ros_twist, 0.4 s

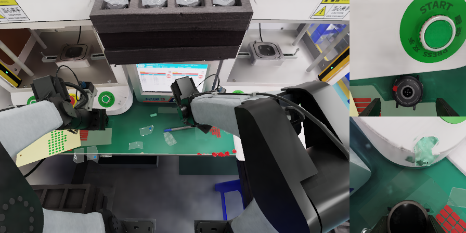R 361 -110 26, 43 -40 -81, -69 -73 0, 46. L 336 279 45, 48 -1 -88, -2 -100 0, 66. Camera 55 4 548, 51 0 -86, 1 -100 0

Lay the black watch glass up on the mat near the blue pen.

right_twist: {linear: {x: 0.002, y: 0.002, z: -0.025}, angular: {x: 0.01, y: -0.01, z: 0.01}}
right_gripper: {position: 0.039}
left_twist: {linear: {x: -0.001, y: 0.001, z: -0.002}, angular: {x: 0.00, y: 0.01, z: 0.00}}
left_gripper: {position: 0.066}
